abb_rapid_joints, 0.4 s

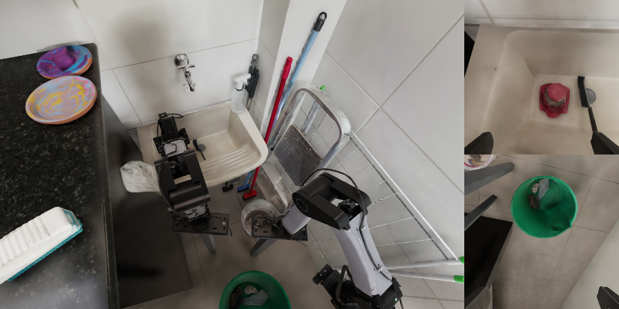R joints -143 86 52 -56 8 -91, -202 -279 267, -8 11 -99, -79 -61 -1, 91. L joints 25 80 37 -2 -4 -3, 324 316 298, 61 36 -71, 49 -87 -3, 84. Camera -182 39 1055, 51 1 -86, 6 -100 2
T_ROB_R: MoveAbsJ [-143.1,86.2,52.2,-55.6,8.3,-90.6], vmax, fine, tool0;
T_ROB_R: g_MoveTo 91.4;
T_ROB_L: MoveAbsJ [24.6,79.7,37.0,-2.1,-3.6,-2.5], vmax, fine, tool0;
T_ROB_L: g_MoveTo 84.0;

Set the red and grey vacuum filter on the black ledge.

T_ROB_R: g_MoveTo 92.0;
T_ROB_L: MoveAbsJ [22.7,98.1,35.3,18.5,-2.8,-3.0], vmax, fine, tool0;
T_ROB_L: g_MoveTo 84.7;
